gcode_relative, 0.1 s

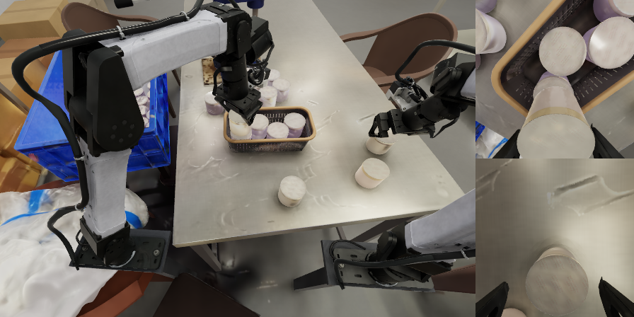R 352 -395 76, 36 6 -93, 16 -99 -1, 91. L 343 32 136, 10 -8 -99, -61 -79 0, 66. Camera -80 -1 562, 55 6 -83, 6 -100 -3

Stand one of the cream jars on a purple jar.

T1 G91 G1 X0.3 Y-0.1 Z-3.6 A0.0 B0.0 C0.0 S91.5
T2 G91 G1 X0.6 Y-0.1 Z-1.3 A0.0 B0.0 C0.0 S48.3
